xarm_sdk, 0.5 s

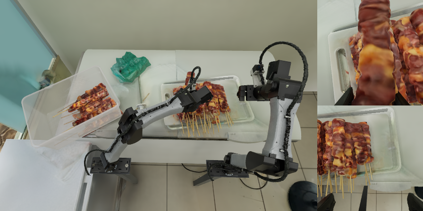R 272 -350 306, 47 -1 -88, 2 -100 2, 93. L 327 -96 172, 65 -6 -76, -14 -99 -4, 50. Camera -151 34 973, 47 3 -88, 3 -100 -2
right.set_servo_cartesian([272.2, -350.4, 305.6, 178.6, -27.9, 2.0])
right.set_gripper_position(850)
left.set_servo_cartesian([326.7, -96.1, 171.8, -176.7, -40.4, -10.3])
left.set_gripper_position(455)

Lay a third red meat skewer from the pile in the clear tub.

right.set_servo_cartesian([272.1, -350.3, 305.7, 178.6, -27.9, 1.9])
left.set_servo_cartesian([328.4, -92.4, 193.2, -178.7, -43.1, -8.7])
left.set_gripper_position(415)
